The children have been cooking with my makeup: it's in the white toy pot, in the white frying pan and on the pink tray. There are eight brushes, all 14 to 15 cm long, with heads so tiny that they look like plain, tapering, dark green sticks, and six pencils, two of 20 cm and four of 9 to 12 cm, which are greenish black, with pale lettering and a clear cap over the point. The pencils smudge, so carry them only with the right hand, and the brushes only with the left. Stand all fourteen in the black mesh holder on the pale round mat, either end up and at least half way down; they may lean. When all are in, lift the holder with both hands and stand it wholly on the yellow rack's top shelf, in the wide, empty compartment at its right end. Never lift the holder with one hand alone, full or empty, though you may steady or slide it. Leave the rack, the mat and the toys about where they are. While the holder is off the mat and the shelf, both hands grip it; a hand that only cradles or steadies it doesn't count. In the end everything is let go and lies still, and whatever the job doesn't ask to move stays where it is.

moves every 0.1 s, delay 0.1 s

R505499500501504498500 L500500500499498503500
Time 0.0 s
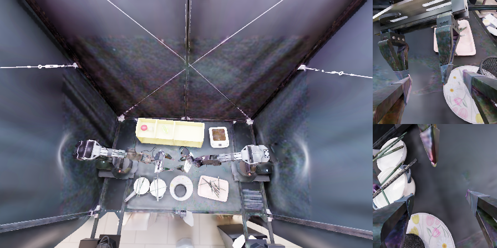C564 R490774298419558502534544583059 L487763295593535485488490401060

R509499500501507496500 L501501500497496506500
R521498496502511492500 L501499498495494510500
R530496490501514489500 L502495495494492513500
R537498485500513485500 L500494494496492513500
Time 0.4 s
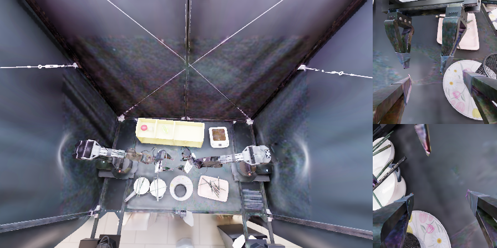C564 R495775299424564512546539580059 L486765296589545490498483402060

R539499483499510484500 L499493493497493513500
R532500486498507487500 L499493494497496510500
R531499485498505488500 L497493492494495510500
R534500482498503487500 L496493490492493510500
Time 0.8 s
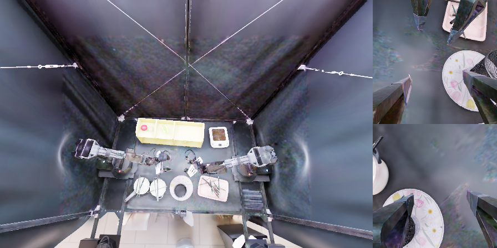C564 R508776295441578521563528573059 L484766295580560497511480403060

R534499480498502487500 L496493490494494510500
R535500478497501486500 L494493489496495509500
R536500478496500486500 L493493490496495509500
R536500478496499486500 L492493489497495509500
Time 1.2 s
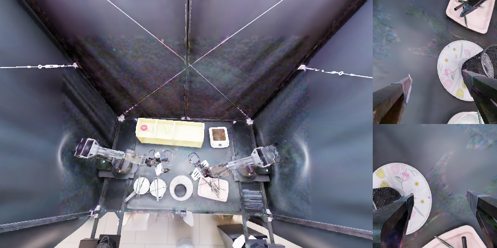C564 R519777289454587521568519571059 L481767293572569498522475406060

R536499477496498486500 L490493489497495510500
R537501476496498486500 L489493489497495510500
R537501476496498486500 L488493488497495510500
R537501476495496486500 L487493488497494510500
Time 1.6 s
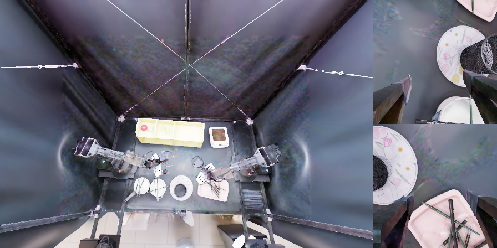C564 R532778282470594516570510570059 L476767290561579500533475409060

R538501477495495486500 L485493487498494511500
R538501478495495486500 L485494487498495510500
R535501479496495487500 L479495485498495513500
R532500481496495488500 L473495483498493516500
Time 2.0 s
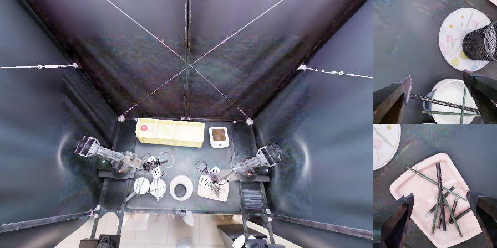C564 R546779274488599509568501574059 L468767286546589502546478414060

R519500488497497493500 L468495482498493517500
R509500494499498497500 L467496482499494517500
R503500497 L478496487499496511500
R502499498 L482496490500497509500
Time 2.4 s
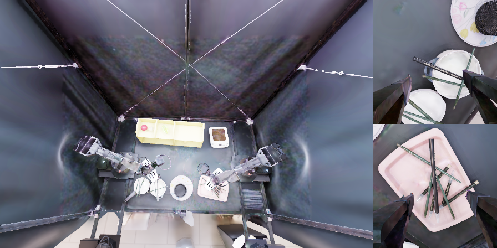C564 R551779271494600507566498575059 L458767281529596503557486419060

R501499498 L483495491501498508500
R501499498 L483495491501498508500
R501499498 L485496491500499507500
L490496493500499505500
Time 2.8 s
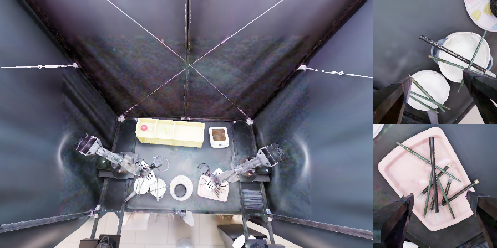C564 R551779271494600507566498575059 L451767279517598505561493421060

L493496494500499504500
L494496495501499503500
L494496495501500503500
L494496495501500503500
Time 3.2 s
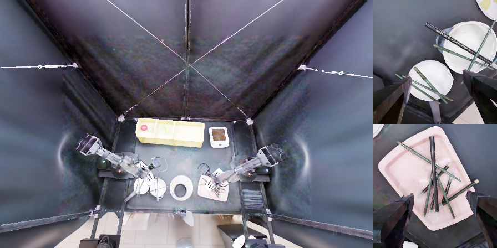C564 R551779271494600507565498576059 L447767278511599505563497423060

L494496494500500503500
L497496495
L500496496
L502496497
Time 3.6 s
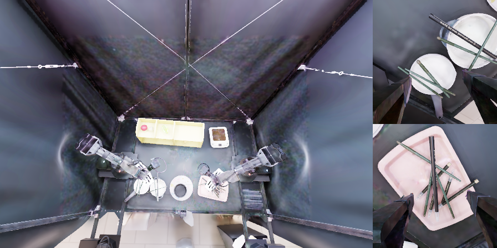C564 R551779271494600507565498576059 L444767277507600506564500423060

L502496497
L502496497
L502497498
L501498499
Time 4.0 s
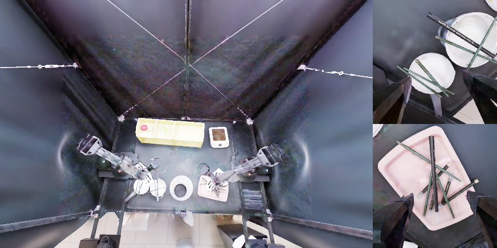C564 R551779271494600507565498576059 L445767276507600505564499423060

hold
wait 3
R497508502497500500500 L505505497498503502500
R494516503495499500500 L510510493496506503500
R491529507491499500465 L517517488494510505461
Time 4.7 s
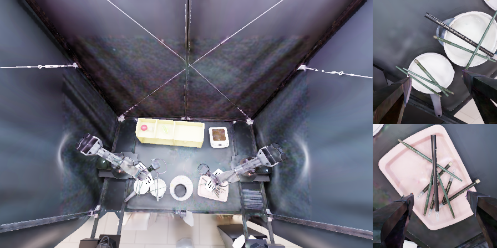C564 R551780270494600505564500577059 L445767275506600504561499421060

R489537510489499499465 L522521485492512506461
R490532509490501499478 L518518487493510505474
R492527508492501499500 L519519486492511506493
R494523505493501500500 L521520484491512507500
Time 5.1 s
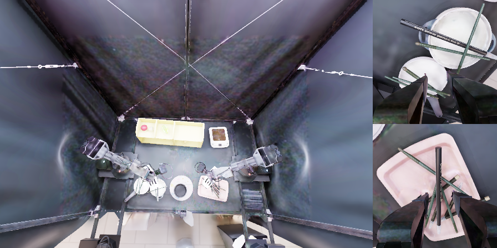C564 R547791273494600493561509579024 L452775269498600496547497412021

R495518504495501500500 L518516488492509505500
R497510504497502499500 L516514490493507504500
R499505503 L515512490493507503500
R500502503 L514511491494507504500
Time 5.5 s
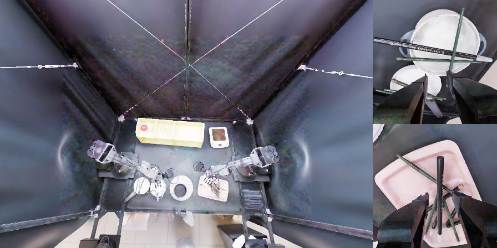C564 R547795273494599489561512578024 L458780265491599489538493408021

R500502503 L512508493495506503500
R500502503 L510506495496505502500
R500502502 L507505495496504501500
L507503496496503501500
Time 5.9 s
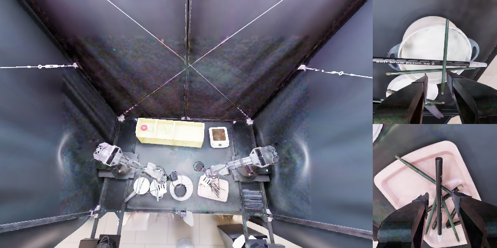C564 R547795274495599488562512578024 L461784263486598485530490405021

L506503497497502501500
L506502497497502501500
L506503497497503501500
L505501498497502501500
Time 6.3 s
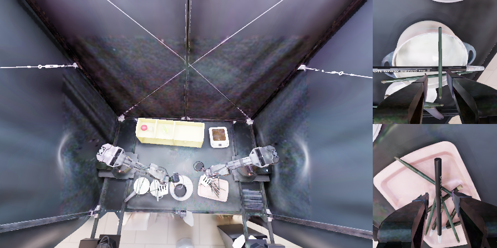C564 R547796274495599488562512578024 L463786261484597484527488404021

L503499500
L502498501
L501497501
L501497501
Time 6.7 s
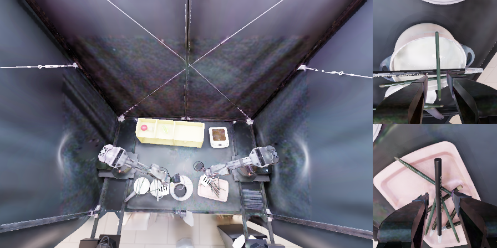C564 R547796274495599488562512578024 L464787261482597483526488404021

L501497501
L501497501
L501497501
L500498500
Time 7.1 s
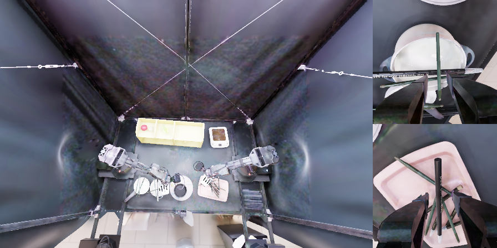C564 R547796274495599488562512578024 L464787261482597482526487404021

L500498500
L500498499
hold
hold
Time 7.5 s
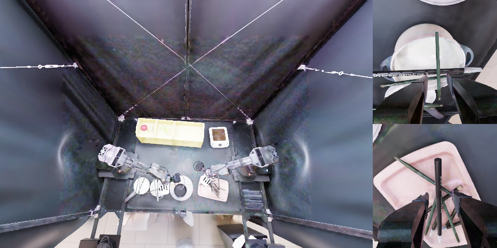C564 R546796274495599488562512578024 L464786261483597482526486404021

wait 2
L501507499
L502515498500500501500
L502521498500499502500
L501525498500499503500
L500522499
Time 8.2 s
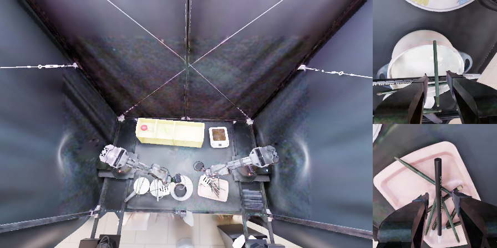C564 R547796274495599488562512578024 L466789260484597481526485405021

L498519500
L496514502
L495510502
L495507502
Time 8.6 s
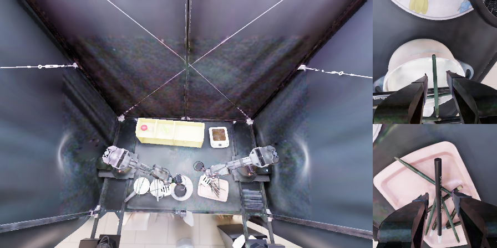C564 R547796274495599488562512578024 L467793259484597480527485405021

L495507502
L495507502501500502479
L496505502501500502479
L498503501500500501492
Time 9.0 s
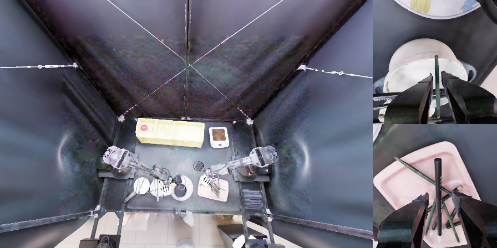C564 R547796274495599488562512578024 L467794260483597480527486405007

L498502501
L498502501
L499502500
L499496501
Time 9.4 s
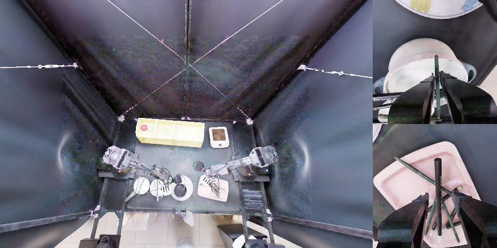C564 R547796274495599488562512578024 L466794260482596480527485405005

L499489501
L503478500500502498496
L509468498499504494496
L518466494497508487496
L523469491496512483496
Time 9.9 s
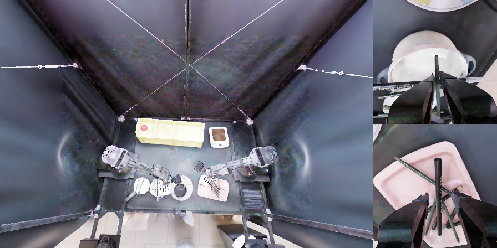C564 R547796274495599488562512578024 L466790260482597481524486404005

L525472488496514481496
L525472487496515481496
L525471486496515480496
L526471487496515480496
